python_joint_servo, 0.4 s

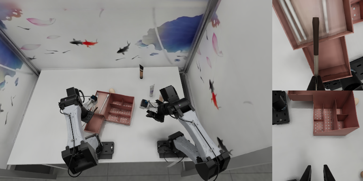R joints 23 50 53 -68 -31 -47, 136 -76 206, 14 63 -77, 98 -21 0, 21. L joints 20 58 53 -81 3 49, 143 272 145, 9 -2 -100, -49 -87 -2, 4. Camera -191 -20 990, 52 1 -85, -2 -100 -2
right.servo_j([0.407, 0.868, 0.933, -1.182, -0.542, -0.825])
right.gripper.move(0.021)
left.servo_j([0.348, 1.020, 0.928, -1.407, 0.058, 0.859])
left.gripper.move(0.004)

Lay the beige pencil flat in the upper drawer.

right.gripper.move(0.022)
left.servo_j([0.438, 0.956, 0.899, -1.482, 0.080, 1.106])
left.gripper.move(0.000)
